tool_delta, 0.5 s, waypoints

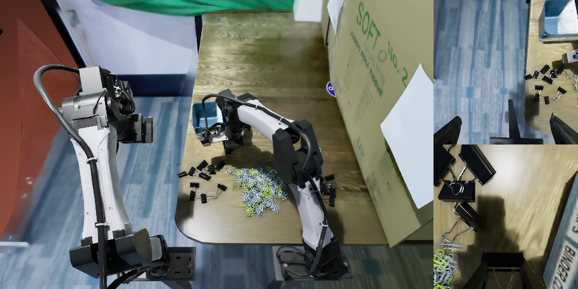R 24 806 548, -18 98 5, -20 -9 98, 31. L -237 544 416, -3 88 48, 100 2 3, 92. Camera 866, -2 82 57, 100 2 0

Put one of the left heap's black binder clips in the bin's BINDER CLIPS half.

R500635388449520507485 L500500500
